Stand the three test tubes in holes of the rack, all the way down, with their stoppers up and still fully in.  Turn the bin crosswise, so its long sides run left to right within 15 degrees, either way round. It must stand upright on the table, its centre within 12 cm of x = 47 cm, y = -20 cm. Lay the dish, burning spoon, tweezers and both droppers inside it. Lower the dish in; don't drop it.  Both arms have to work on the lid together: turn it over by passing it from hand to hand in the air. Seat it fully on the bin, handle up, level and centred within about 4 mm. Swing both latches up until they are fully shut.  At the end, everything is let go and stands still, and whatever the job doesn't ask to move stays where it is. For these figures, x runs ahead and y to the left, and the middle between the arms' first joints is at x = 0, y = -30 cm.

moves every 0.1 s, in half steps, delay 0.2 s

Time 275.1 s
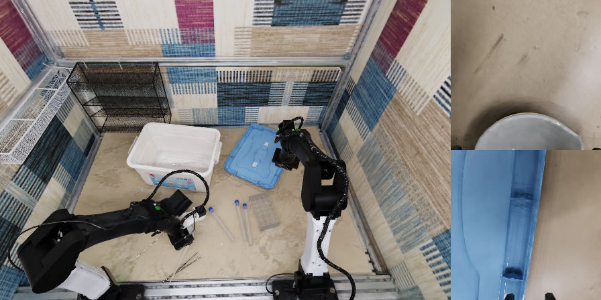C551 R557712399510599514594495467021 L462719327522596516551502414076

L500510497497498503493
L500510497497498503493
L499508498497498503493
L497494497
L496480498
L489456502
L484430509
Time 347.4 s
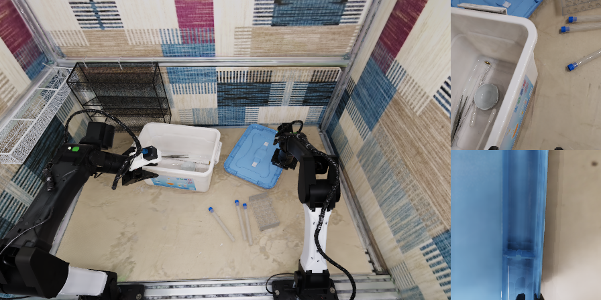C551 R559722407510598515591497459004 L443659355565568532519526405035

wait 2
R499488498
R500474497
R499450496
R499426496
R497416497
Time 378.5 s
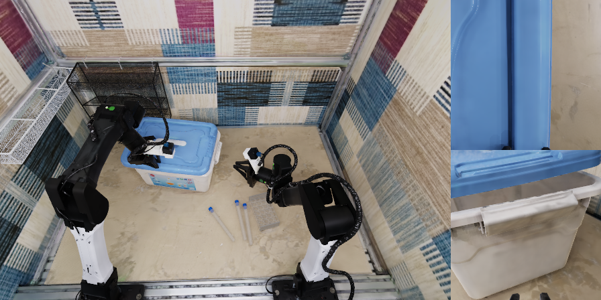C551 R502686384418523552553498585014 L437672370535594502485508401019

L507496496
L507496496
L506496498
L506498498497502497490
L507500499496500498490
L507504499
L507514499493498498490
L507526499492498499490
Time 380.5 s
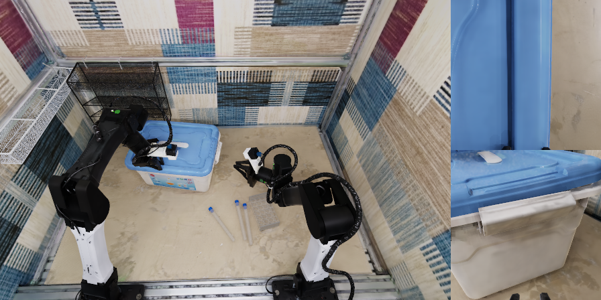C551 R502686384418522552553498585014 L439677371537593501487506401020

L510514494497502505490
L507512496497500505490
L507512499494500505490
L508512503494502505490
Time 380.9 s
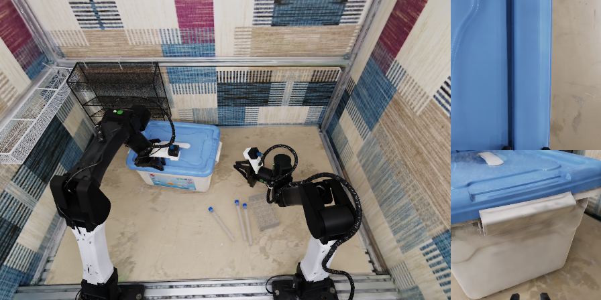C551 R502686384418522552553498585014 L441677371536593501486506401020

L507512508494502505490
L507512505494502505490
L505512503493502504490
L503508503493502504490
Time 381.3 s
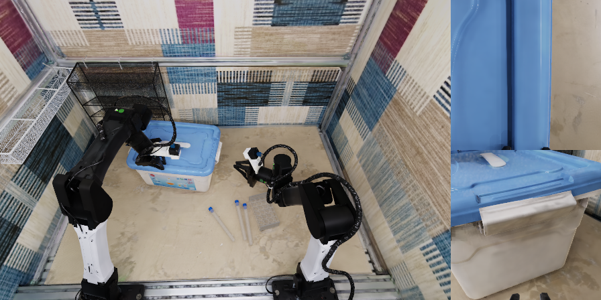C551 R502686384418522552553498585014 L441677372535594500487505401020

L503508503493502504490
L501508502
L503510500
L502510499500502503504
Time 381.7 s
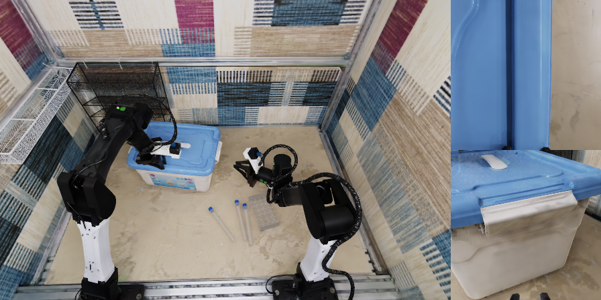C551 R502686384418522552553498585014 L441677372534594497487502401020

L500508500
L500506497500502503514
L499504496501502502509
L499504493501502502516
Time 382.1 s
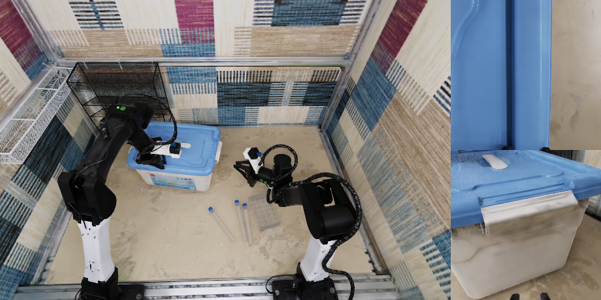C551 R502686384418522552553498585014 L441677372534594497487502401021

L498502489500502503509
L498500486500502503506
L498498486
L498500486
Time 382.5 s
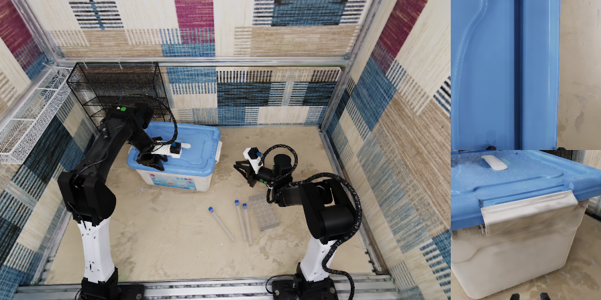C551 R502686384418522552553498585014 L441677373535594499487504401039

L498500486
L498500486
L498500486
L498500486
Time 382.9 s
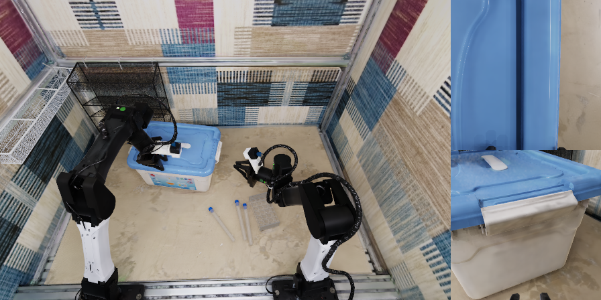C551 R502686384418522552553498585014 L441677373535594500487505401039

L498500486
L498500486
L498500486
L498502486
L497502487
L497502487
L496500490
L496500490
L498500491
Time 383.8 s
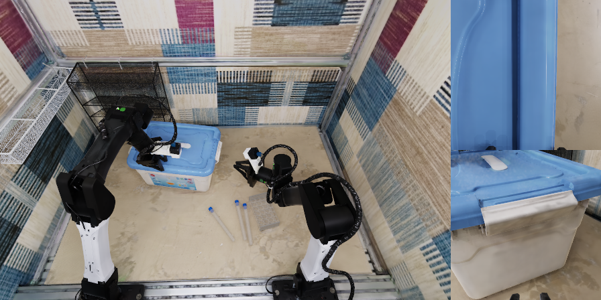C551 R502686384418522552553498585014 L441677373535594499487504401039

L498500491
L498500491
L498500491
L498500491
L498500491
L496500490
L496500490
L498500491
L496500493
L496502493
L496502493
L496488490
L497472487
L487454482513502499500
L476444479526500496500
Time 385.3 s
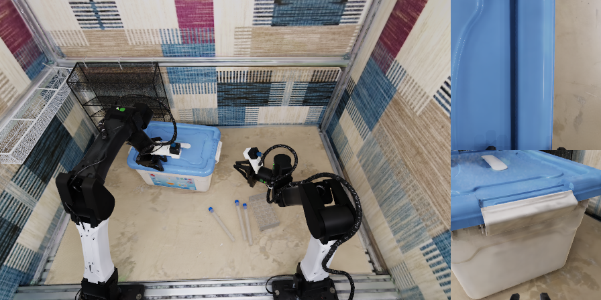C551 R502686384418522552553498585014 L441677372535594499487504401039

L465452472535498488500
L457454482542492482500
L451482492538480467493
L449506502530470452493
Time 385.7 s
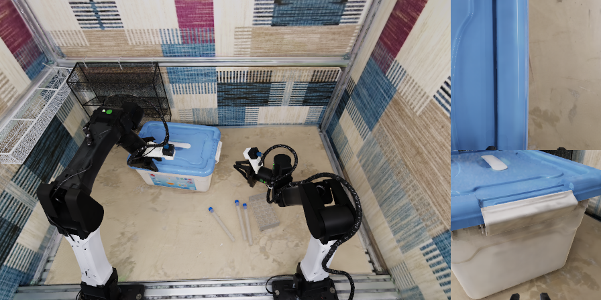C551 R502686384418522552553498585014 L437669366537592509488515402039

L446532505520460440487
L444538506515454432491
L446536505514450424487
L446530505514450422491
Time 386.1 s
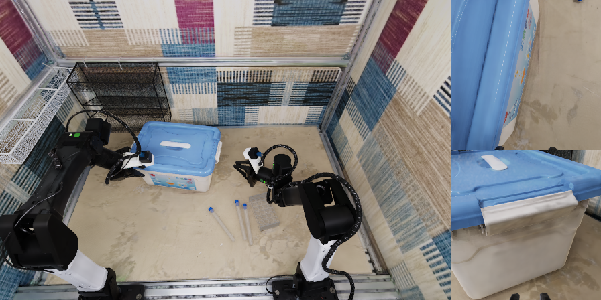C551 R502686384418522552553498585014 L426673361551582527511525404026

R494498505 L446524508515450420489
R488494511 L444522509517452422493
R483492517500500500494 L443522526522454428494
R482494519499500498494 L440522541526456435500
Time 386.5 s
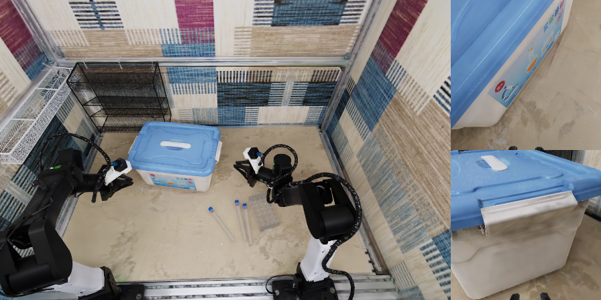C551 R502686385418522553553497584014 L415682358564561547548515414010

R478498517496498498495 L438522575531460447500
R473502515 L434524600536462456500
R473502515494500500500 L435528626536466466496
R473504515493500498500 L435526642539468471500
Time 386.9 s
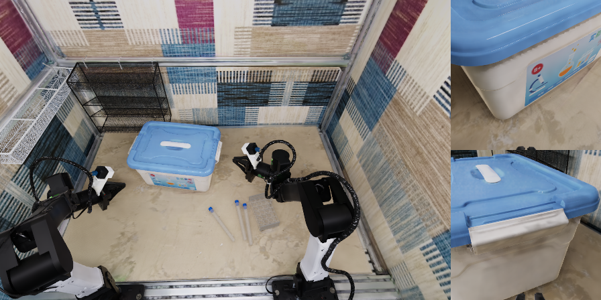C551 R500683388418520553554495584007 L407691362564538567572502430002

R478506511493500498493 L451516654535480480500
R482504510493500498493 L471510661531494484500
R488508505494500500500 L490490650527506492500
R491510502494500500500 L499466620527510500500
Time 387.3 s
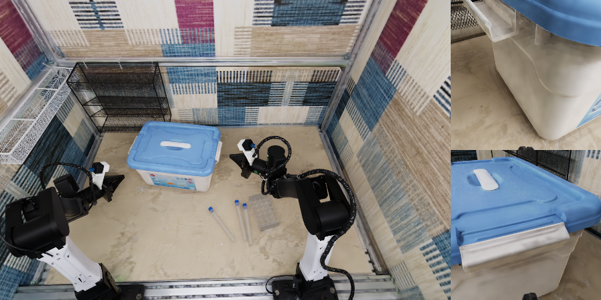C551 R497681391418521553553495584000 L400700379560524576579494440000

R493512498494500500500 L503466582521510503500
R493508498494500500500 L507492557508510501500
R493506498 L512512532500510497500
R493506498 L511516519497508497500
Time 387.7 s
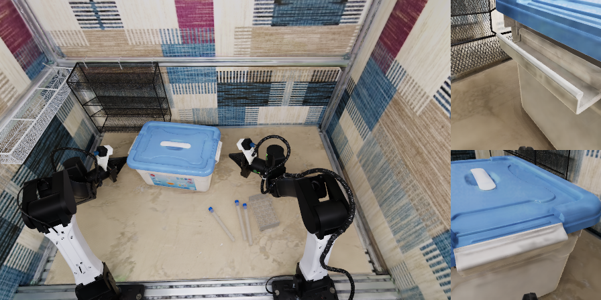C551 R497682392418521553554495584000 L399696398564514576577501436000

R492506497 L508516509497506497500
R492506497 L507516505
R493504498 L505516506
R496504498 L505516506
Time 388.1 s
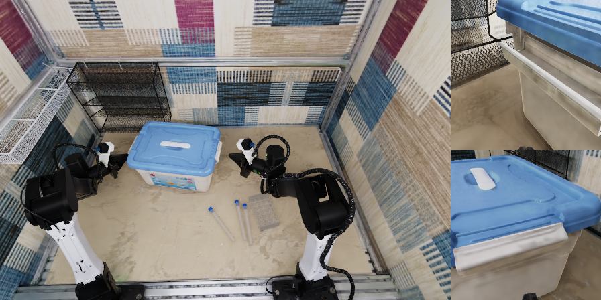C551 R497682392418521553554495584000 L399696401566514574575501433000

R496504498 L505516506
R496504498 L505516506
R496504498 L505516506
R496504498 L504516507
R496504498 L505516506
R496504498 L505516506
L505516506
L505516506
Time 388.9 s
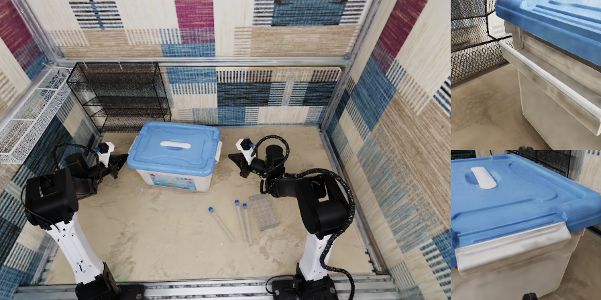C551 R496682391418522553553496584000 L399696401566514574574501433000

L505516506
L504512505
L503502503
L500494503
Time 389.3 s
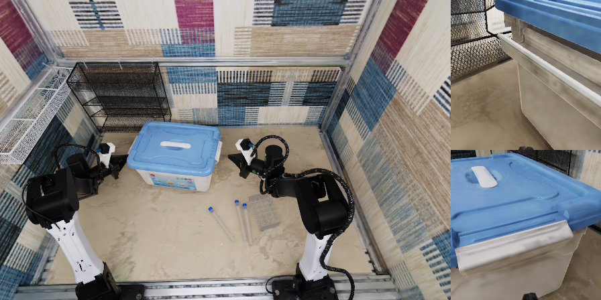C551 R496683391418522553553497584000 L400698401567514573574499433000

L498492504
L500494503
L500494503
L500494503
L500494503
L500496503
L500494503
L500494503
L500494503
L510494502
L521492503
L532492504
L538494501
L534494499501494502500
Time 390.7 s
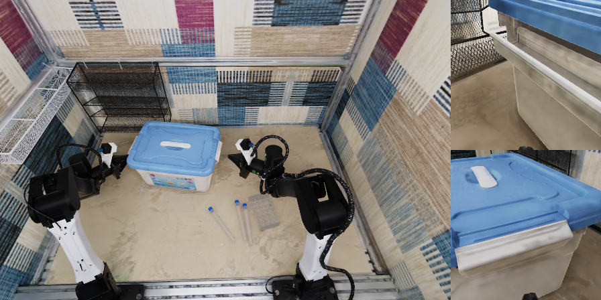C551 R496683391418522553553497584000 L402698401568514572573499431000

L531492499501492502500
L517476501503490503500
L505462503504490505500
L494450502505490503500
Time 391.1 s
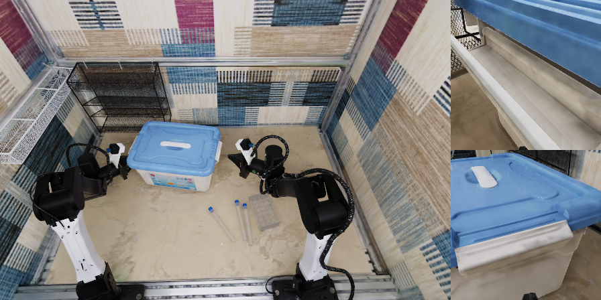C551 R496683391418522553553497584000 L409699401570514570571498430000

L490446501505492503500
L492452499501492502500
L493452498501494502500
R494498502 L492448499501494502500
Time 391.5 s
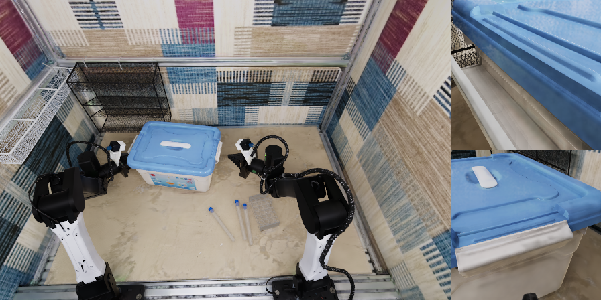C551 R496683391418522553553497584000 L410696402569514571572499431000

R490496506 L490446501503494503500
R484496509 L489444502503494503500
R482496510 L488440505505494503500
R482500510 L487432506510494505500
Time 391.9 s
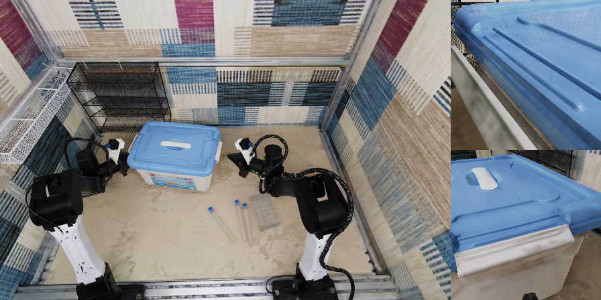C551 R495682392418522552553496585000 L410693401569515571572497431000

R482500510 L484428506512496505500
R482500510 L484428506512496505500
R482500510 L483432504511496504500
R484498512 L484438500508498503500
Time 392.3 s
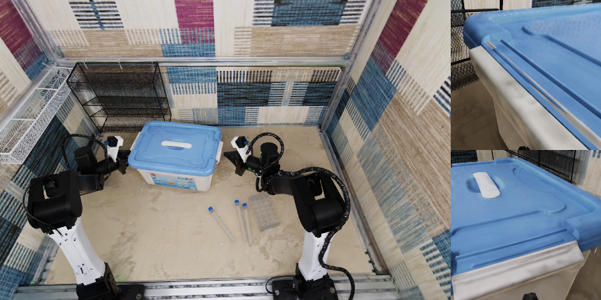C551 R491681393417522552553496585000 L410689401568516571573496432000

R481500509 L486438499508498503500
R481502506 L493440498508498503500
R483502504 L499446496510500505500
R484500503 L506456495508500503500
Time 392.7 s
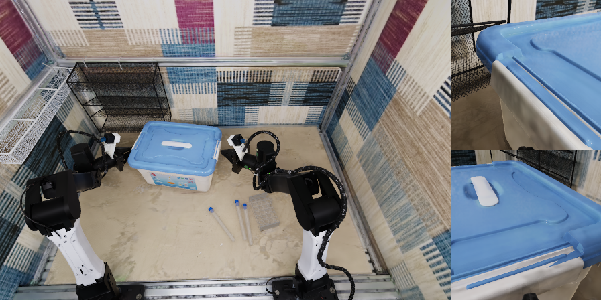C551 R488680395418522553553495585000 L408686402567516572574496432000

R483500502 L510466494508500503500
R477498498 L513470494508500503500
R473496497 L518470493508500503500
R470496497 L522472492508500503500
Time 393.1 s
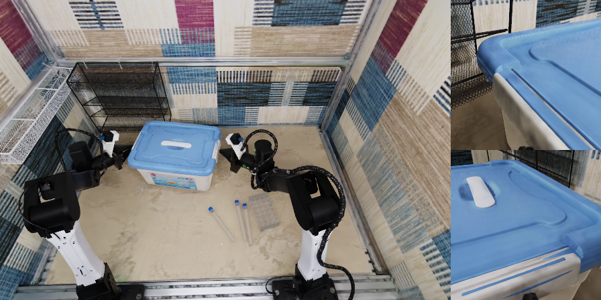C551 R488681397419522554555496584000 L408684402567516573574497433000

R469494492 L528472489507502502500
R472494490498494501500 L529472488507504502500
R474494485498492501500 L531474486507506502500
R474494485500490503500 L531474486507506502500
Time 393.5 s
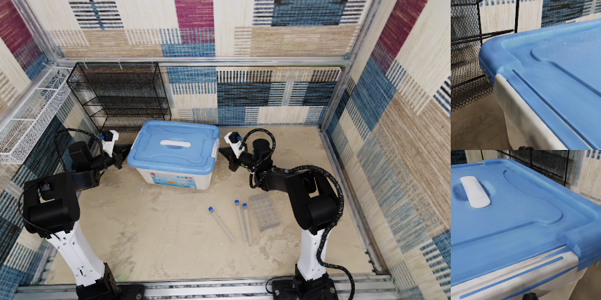C551 R487681398420523556557496582000 L407683403564516575576498435000

R474494483500490503500 L532474485507508502500
R483496483500490503500 L524476487507508502500
R491496481500490503500 L514476488506508500500
R503496479500490503500 L504478489506508500500
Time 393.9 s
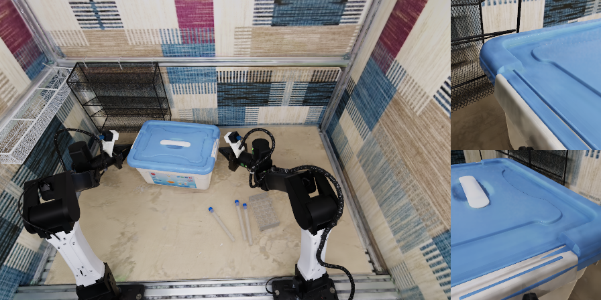C551 R487681398421523556557496582000 L407683403564516575576498436000

R512498477500490503500 L492480491506508500500
R521498476500490503500 L483480493506508500500
R531498475500492503500 L475484495507508502500
R530492479501494502500 L472492498504504502500
R528484483504496502500 L472502498
R518476484507496502500 L480506499
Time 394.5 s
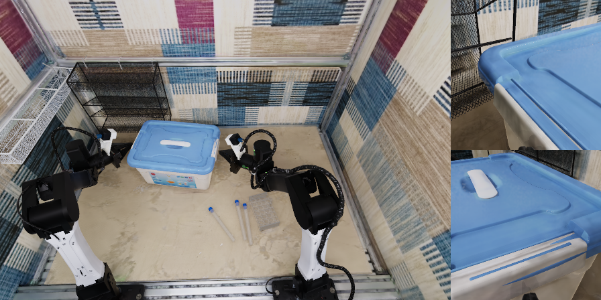C551 R488683396419525553554499584000 L406681403567514573574500433000

R511476482507496502500 L487504498
R510476484507496502500 L489502499
R509476486507498502500 L489500499
R509476486507498502500 L489500499
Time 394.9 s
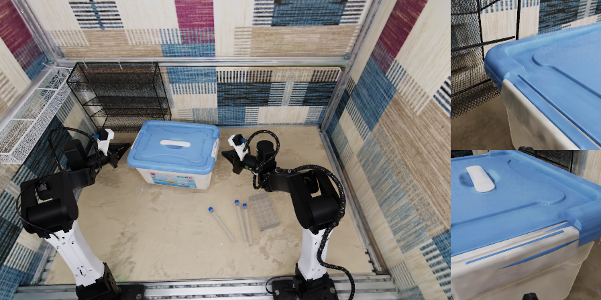C551 R490684396418525552554500584000 L404681403567514573573499432000

R511476488507498502500 L489500499
R511476488508498501500 L489500499
R511476488508498501500 L487500501
R511476488507498502500 L487500501
R511476488507498502500 L489500499
R511476488507498502500 L492500499
R511476488507498502500 L492502499
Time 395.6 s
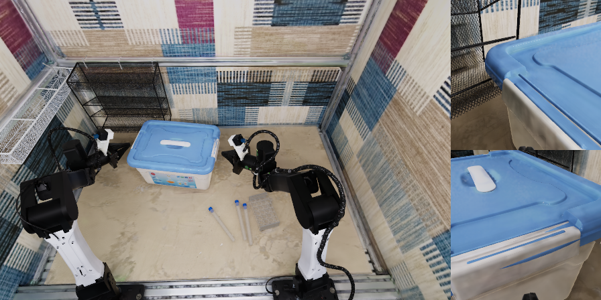C551 R490684396418525552553500585000 L404681403567514573573499432000

R511476488507498502500 L492502499
R508478491507498502500 L492500499
R503484495507500502500 L492502499
R500494497 L492502499
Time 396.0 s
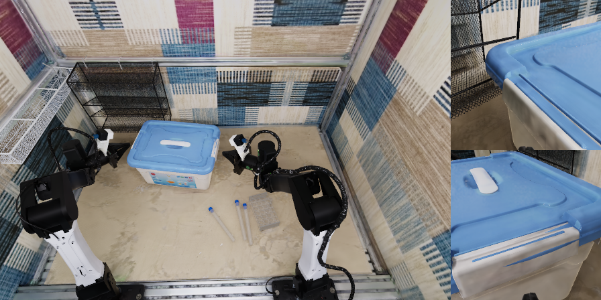C551 R491682395418524552553500585000 L404681403567514573573499432000

L492502499
L492502499
L492500499
L494502500
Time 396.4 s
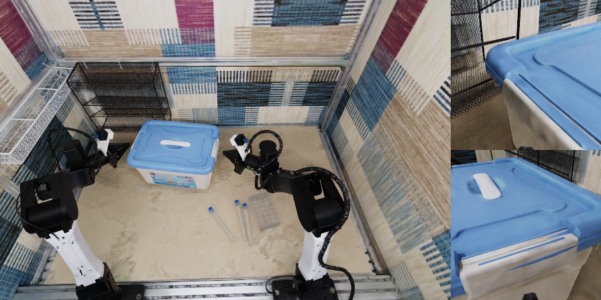C551 R491681394417523552553498585000 L404681403567514573573499432000

L497500500
hold
hold
R514498498 L495496497503492500514
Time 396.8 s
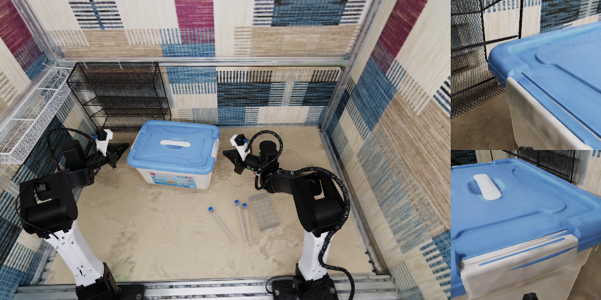C551 R491680394417522552553498585000 L403681403567514573574500432000

R527494495 L489494494504486499506
R547490478499500496514 L480488483506470498505
R561482463499500496505 L469478474507456496500
R532490427488502484505 L466464452507452499506
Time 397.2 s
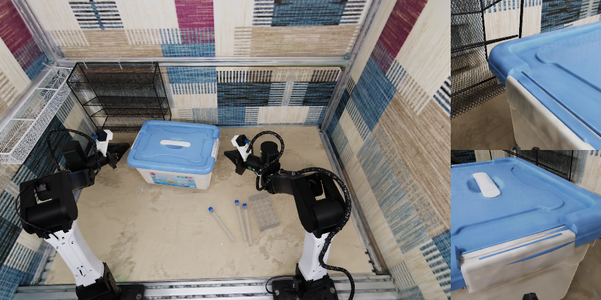C551 R493680394418522553554498584001 L403682402566514574575499434006

R497500399480504475500 L466448440511454504500
R467516377471506464510 L472454410509464508500
R455532369465510456508 L478472387504470510500
R463552376458518449510 L487490373496478511500
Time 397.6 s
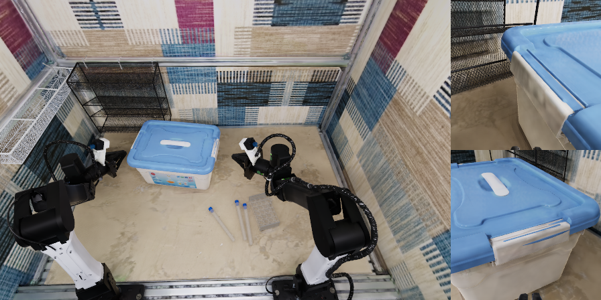C551 R498674383421527555555494583006 L401683393551515584586497448009

R474568382453524443507 L496502371492486512500
R489582396449528438508 L520516401486504515510
R498582409448532437505 L543532428479522516510
R508574430449534436506 L570540449475542517510
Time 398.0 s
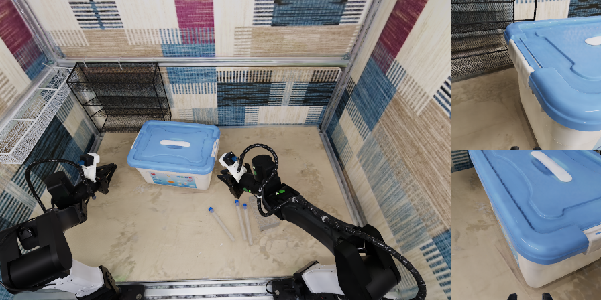C551 R487674360428547551554492584018 L398679374541518589591501458012

R514570440450536437500 L585536458473552518506
R523582453446536433500 L597510456480562517500
R530598461442536431500 L606500445482568513500
R538604467440534428500 L610490425486570505500
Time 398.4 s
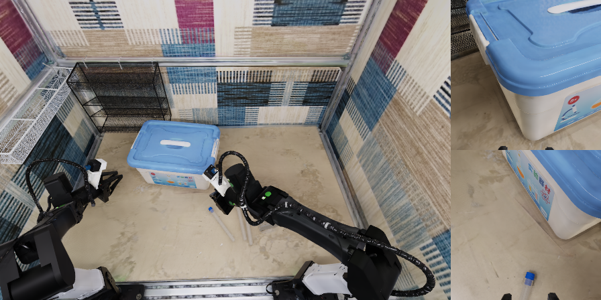C551 R483681348448574544560494580025 L405682368553531579582505443024

R542602469438532429500 L612482410485570498500
R543596468438530429500 L610464398486568491500
R544592465438528429500 L606446397490564485500
R544582459442524434500 L589442404491554481500
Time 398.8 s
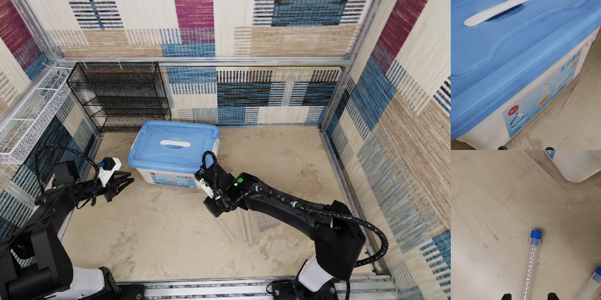C551 R484695346479594526568495573025 L419678361573538557558508419024

R545572458445522437500 L577444412491544481500
R546558455453518446500 L557454426491532481500
R543546458458516452500 L548460439490524482500
R541534459464512459500 L534472454491516484500
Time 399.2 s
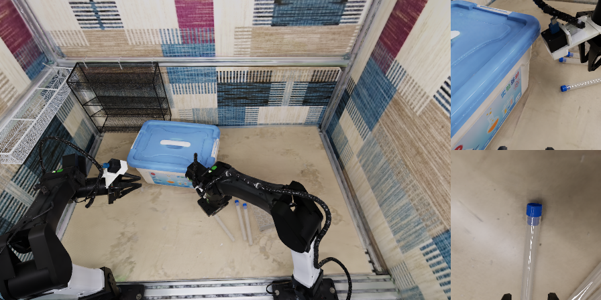C551 R485707344505600504574493567025 L429670351586536536536507407024

R537526463470510465500 L526480466491512487500
R534518465475508471500 L519486476492508488500
R531514468479508476500 L515488481492504488500
R530510471482506479500 L515488484492504488500
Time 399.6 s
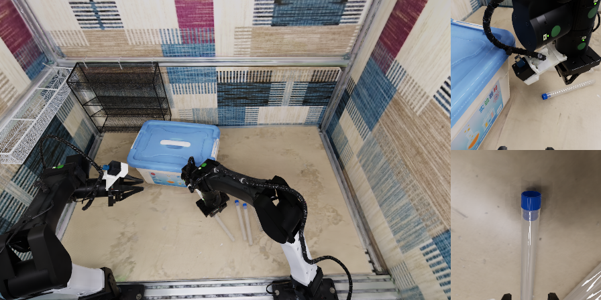C551 R487712343518598494576491564025 L433667346590534529529506404024

R527510474483504480500 L514488485494502490500
R526510475484504482500 L514490485492502491500
R526510475484504482500 L514490485492502491500
R526512475484504482500 L514490485492502491500
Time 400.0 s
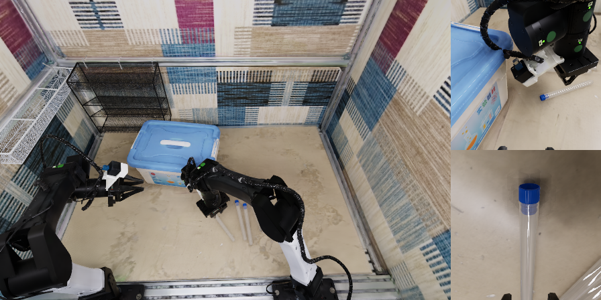C551 R488712342520598492577490563025 L433666346590533528528506404024

R526512475484502482500 L514490485492502491500
R524512476484502482500 L514490485492502491500
R524512476484502482500 L514490485492502491500
R524512476484502482500 L511490488492502491500
R524512476484502482500 L506492489493500492500
R524512476484502482500 L505496493496500495500
